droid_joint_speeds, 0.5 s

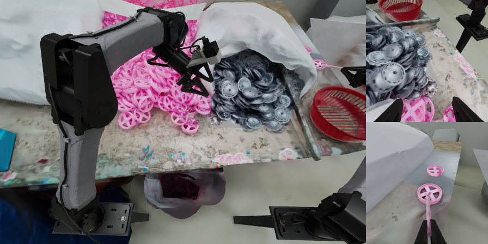R joints -44 168 149 -16 -62 -32, 578 -657 58, 89 37 -26, 38 -92 1, 5. L joints -25 130 121 -70 56 77, 367 -18 162, -27 -78 -56, -95 32 1, 65. Camera 6 52 522, 53 1 -85, 2 -100 0

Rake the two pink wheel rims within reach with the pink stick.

[-0.14, -0.02, -0.06, -0.36, -0.28, -0.44, 1.00, 0.00, 0.00, 0.00, 0.00, 0.00, 0.00, 0.28]
